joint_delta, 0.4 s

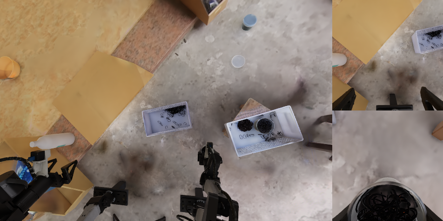R joints -14 113 18 30 -5 -12, 264 -303 59, 44 -1 -90, -1 -100 1, 76. L joints 13 76 97 -84 7 11, 271 298 468, 46 -1 -89, 1 -100 1, 93. Camera 450 -202 1021, 6 16 -99, 2 -99 -16

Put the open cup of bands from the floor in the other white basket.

R676281603169559632499
